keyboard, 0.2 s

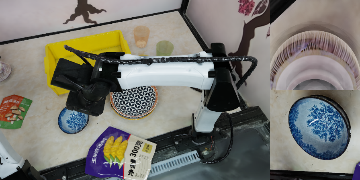R -175 528 231, -47 88 2, 88 47 -8, 45. L -635 628 481, -28 93 21, 45 -7 89, 45. Camera 711, 0 87 50, 100 0 0

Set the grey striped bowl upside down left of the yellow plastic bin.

R> a1 L> f6 x45
